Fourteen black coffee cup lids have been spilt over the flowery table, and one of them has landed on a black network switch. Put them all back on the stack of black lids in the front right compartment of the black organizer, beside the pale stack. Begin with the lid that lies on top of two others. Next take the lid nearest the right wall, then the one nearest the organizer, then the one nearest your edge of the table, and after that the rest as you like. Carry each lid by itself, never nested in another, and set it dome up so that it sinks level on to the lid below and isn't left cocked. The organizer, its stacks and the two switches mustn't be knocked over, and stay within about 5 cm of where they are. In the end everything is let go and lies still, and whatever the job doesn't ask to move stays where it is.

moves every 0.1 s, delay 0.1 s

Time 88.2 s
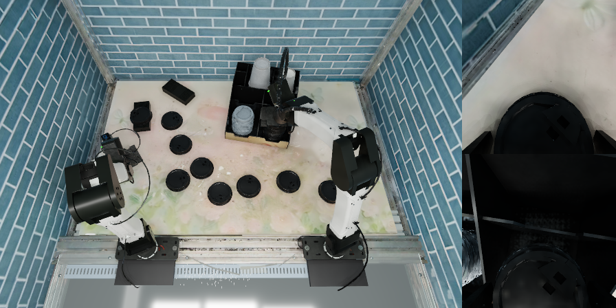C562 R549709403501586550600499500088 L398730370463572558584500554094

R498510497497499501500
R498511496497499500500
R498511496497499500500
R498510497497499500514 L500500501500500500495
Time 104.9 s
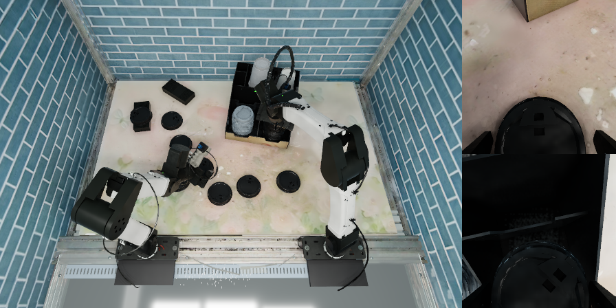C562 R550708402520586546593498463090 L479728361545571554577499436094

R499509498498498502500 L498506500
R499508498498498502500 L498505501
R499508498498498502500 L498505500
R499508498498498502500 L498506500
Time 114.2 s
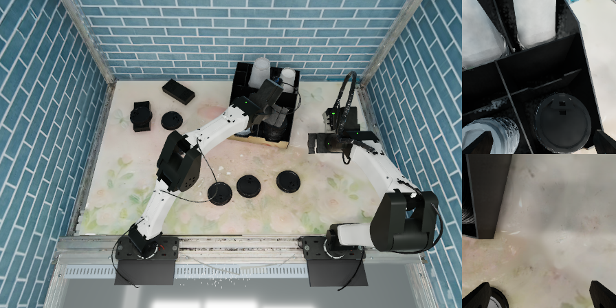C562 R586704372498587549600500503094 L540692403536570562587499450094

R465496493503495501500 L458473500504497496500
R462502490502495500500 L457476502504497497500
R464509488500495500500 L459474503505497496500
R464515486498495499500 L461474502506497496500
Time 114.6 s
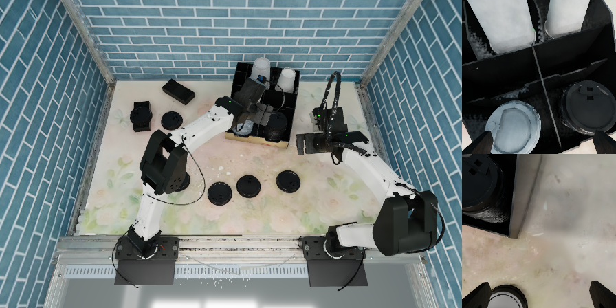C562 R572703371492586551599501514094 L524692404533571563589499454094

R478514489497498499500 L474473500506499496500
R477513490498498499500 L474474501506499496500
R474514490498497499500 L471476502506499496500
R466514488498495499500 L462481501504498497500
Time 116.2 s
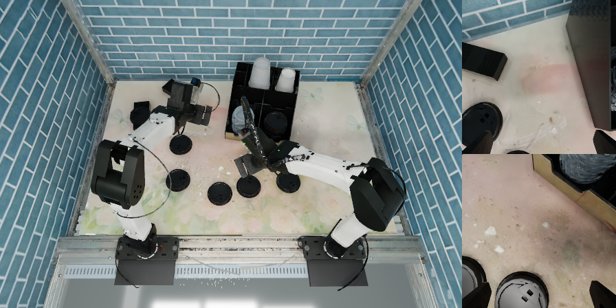C562 R519712358475588541586501551094 L471699406521571567595500469094

R462505493500493499500 L462487502506499499500
R461506493501493499500 L462487503505499499500
R461506492501493499500 L463487503506499499500
R462507492500493499500 L463491503505499499500
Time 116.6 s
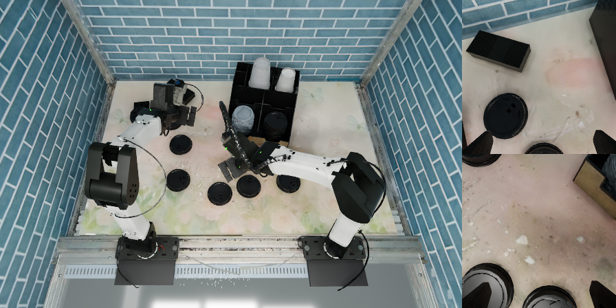C562 R506713356471587539581501559094 L458701406519571567596500473094

R463507493500494499500 L465496502504499499500
R463507493500493499500 L465499503503499500500
R476507493500495498500 L477497503
R476508491500494498500 L476502502501500500500
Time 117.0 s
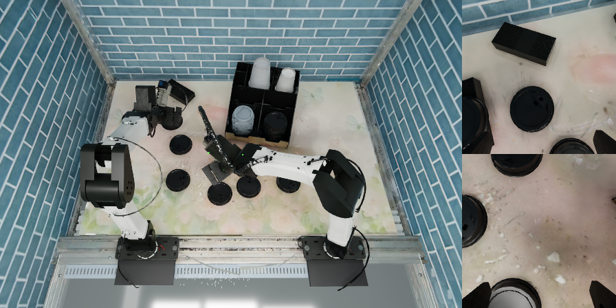C562 R491715354466587537576501565094 L444703407515571569597501478094

R473508491500494497500 L474509502500500499500
R465508490500492497500 L466516502499498499500
R475509491499493497500 L474514501
R478510489499493496500 L474510501499499499500
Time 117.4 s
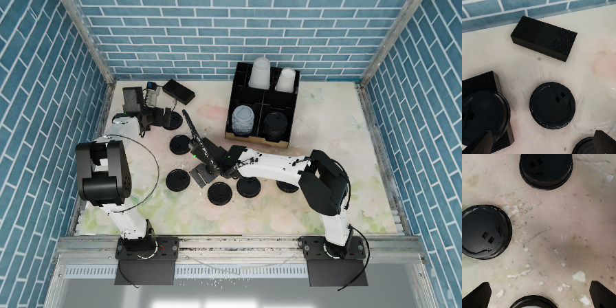C562 R481715353463586536572501570094 L435707407514572569598500480094

R476511489498493496500 L472505502500498499500
R469510489499492496500 L466504503501497499500
R477511487498492496500 L472501504
R484512488498493495500 L478498505502499500500
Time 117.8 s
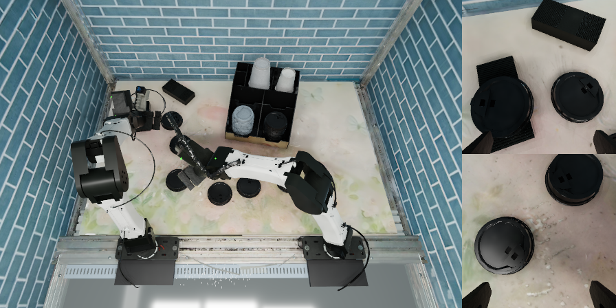C562 R471716351461585534567501574094 L424711406511574567599499485094

R488511490498494495500 L484495507503500500500
R487510492498495496500 L484495508503499500500
R489510490498495496500 L483493508503499500500
R492510490498495496500 L486491509503499500500
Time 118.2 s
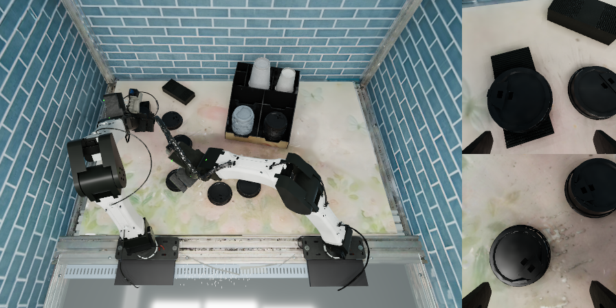C562 R464717350460586532563501578094 L418714406509574566599499488094

R494510492498496496500 L488489509504500500500
R495510493498496496500 L490490509503500499500
R496509493498497496500 L491491508503500499500
R496509492498497496500 L491491508
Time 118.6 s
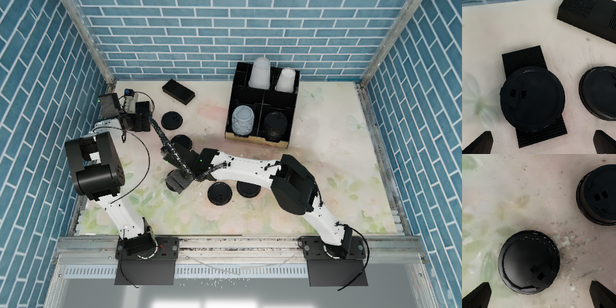C562 R461718349459586531561500579094 L414715406508574567599499489094

R496509492498497496500 L491492507
R499509492498497497500 L494491507
R502510493498498496500 L496490507
R504509494498498496500 L499489507
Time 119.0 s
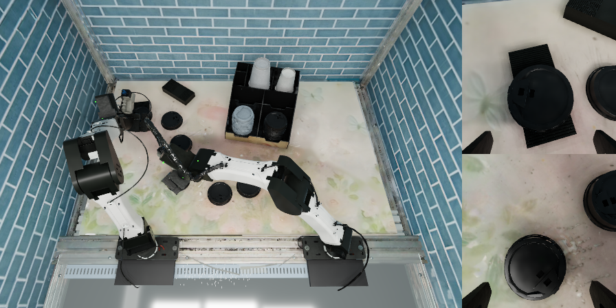C562 R458718349459586530559501580094 L412715406508574567599499490094

R505509494498498496500 L499489508
R504509494498498497500 L499489507
R504508495498499497500 L499489508
R504508495499499497500 L499491506
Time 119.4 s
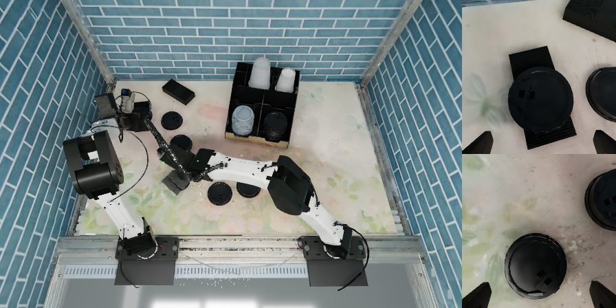C562 R459718348459586529559501581094 L412714407508573567599499489094

R504507496 L500495503
R502506497
R502504499
R502503500
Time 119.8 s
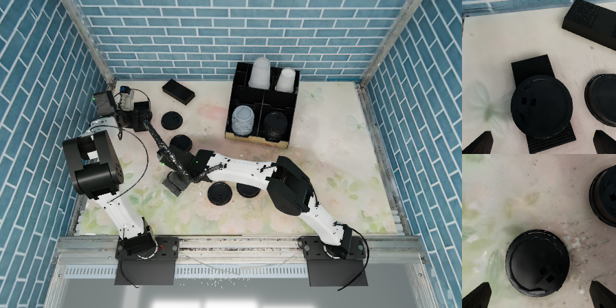C562 R459720347460587528558500581094 L412712408509572569599499489094

R502502500
hold
hold
hold
hold
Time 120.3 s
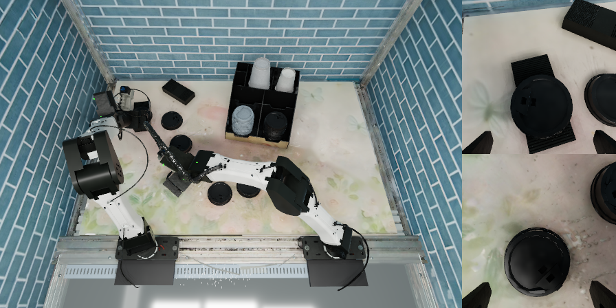C562 R459720347461588528558500581094 L412713408509572569599499489094

hold
R499498501
R499498501
R499498502
R499498501
R486504506501503503500
R474510511502505506500
R477518510502505504500
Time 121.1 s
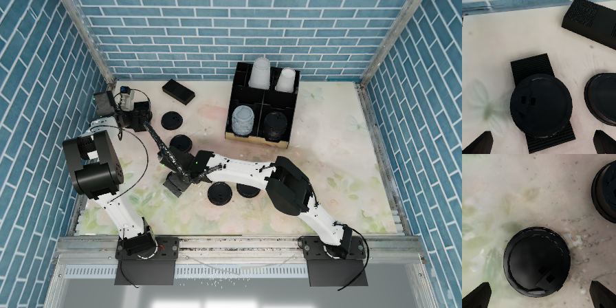C562 R458722347461588528558500581094 L412713408509572568599499489094

R487523505501504502500
R497518501500503500500
R499511501500502500500
R499508501
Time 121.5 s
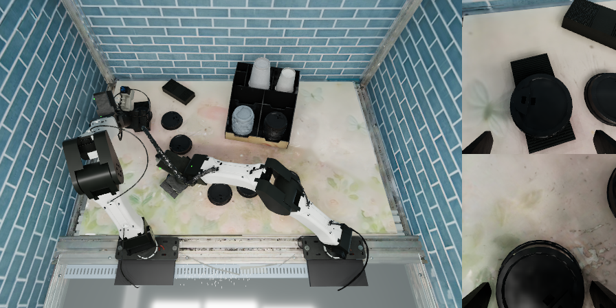C562 R455729348462588529560500580094 L412713408509572568599499489094

R500507501
R500507501
R500505501
R500504501
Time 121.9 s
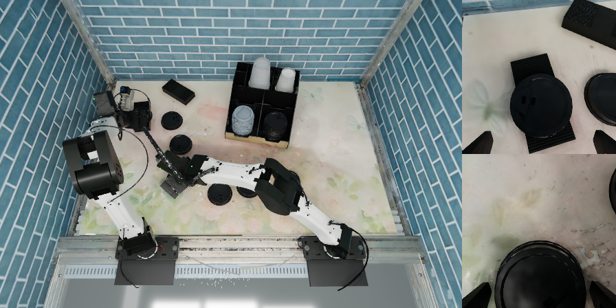C562 R455729349462588529560500580094 L412713408509572568599499489094

R500504501
R500504501500502500495
R500504500500502500495
R500502500500501500495
R500501499500500500495
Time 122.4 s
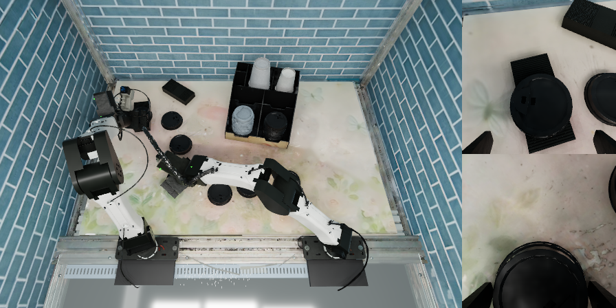C562 R455730349462588530562500579089 L412713408509572568599499489094

R500501499500500500495
R500501499500500500495
R500480500500500501508
R500458500501500503500
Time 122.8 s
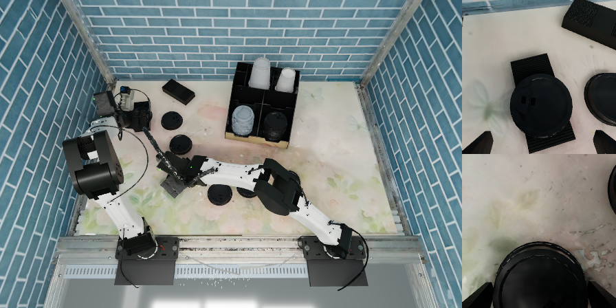C562 R455730349462587530562500579088 L412713408509572568599499489094

R507440503501502504500
R513421507502505506500
R510424508503504508500
R516427515504508509500
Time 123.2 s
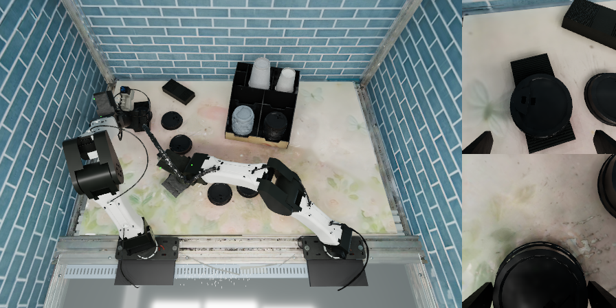C562 R458724348464588530563500578088 L412713408509572568599499489094

R524440519504511508500
R537456521502513505500
R544462524501513503500
R544464524502513503500
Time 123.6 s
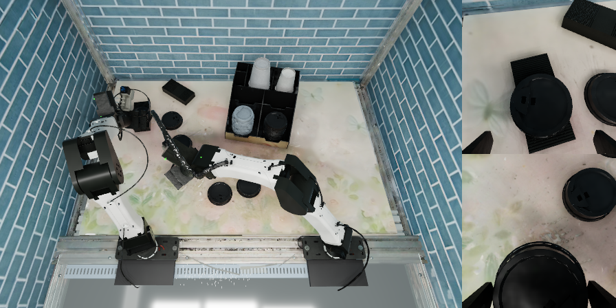C562 R464712351463586534569501572088 L412713408509572568599499489094

R542463523502512504500
R542465521502511504500
R542467520502511504500
R542469521503511504500
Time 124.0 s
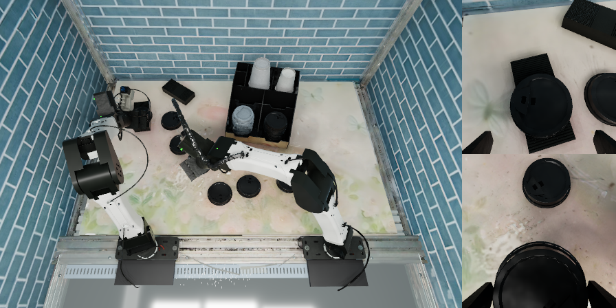C562 R478709357468587538577501563088 L412713408509572568599499489094

R541469521503511504500
R540470521503511504500
R540470522504511504500
R541471521504511504500
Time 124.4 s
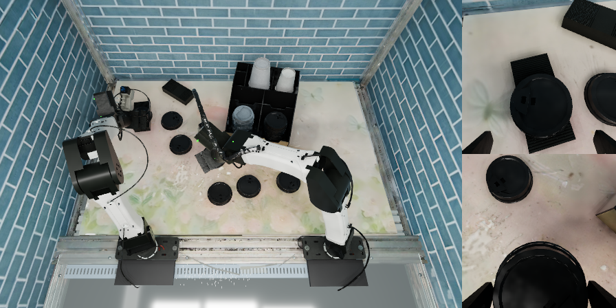C562 R493706363474587541585500553088 L412713408509572568599499489094

R542473521504511504500
R541473522504511504500
R541474522504511504500
R541475521504511504500
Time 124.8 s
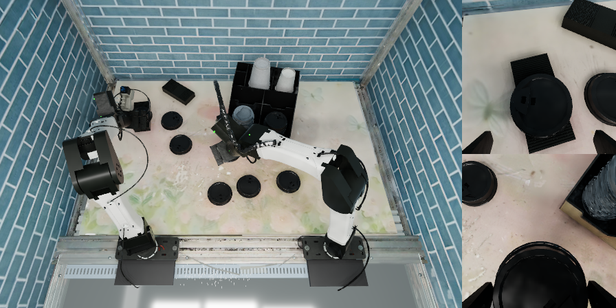C562 R504704367478587543589500545088 L412713408509572568599499489094

R542476520504511504500
R542476520504511504500
R542476520504511503500
R541477520504511503500
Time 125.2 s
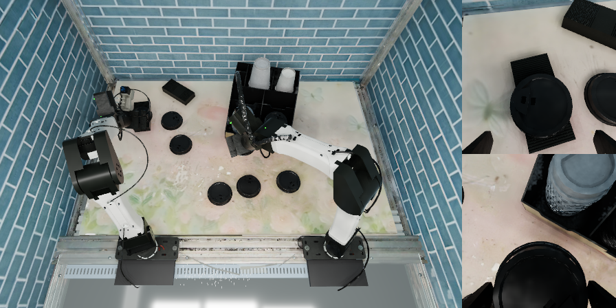C562 R517703373483587546594500534088 L412713408509572568599499489094

R542478519504511503500
R543480518503511502500
R543480518503510502500
R540483516503509502500
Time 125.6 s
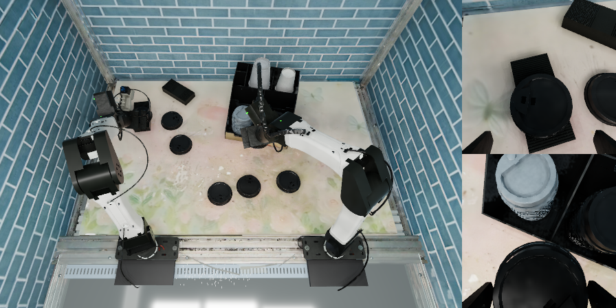C562 R530701379489587548598500522088 L412713408509572568599499489094

R537487512502508501500
R530488509501506501500
R523489508501504501500
R518490506501503501500
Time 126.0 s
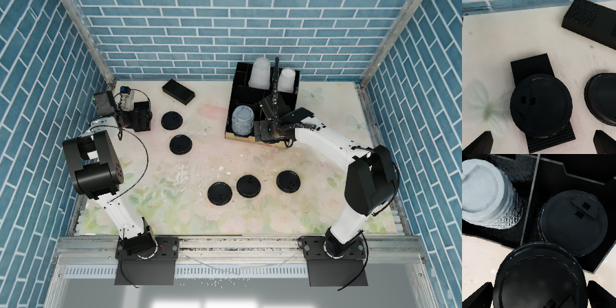C562 R542702384495587549599500511088 L412713408509572568599499489094

R515491504
R513492503501501501500
R512493503500501500500
R510492503
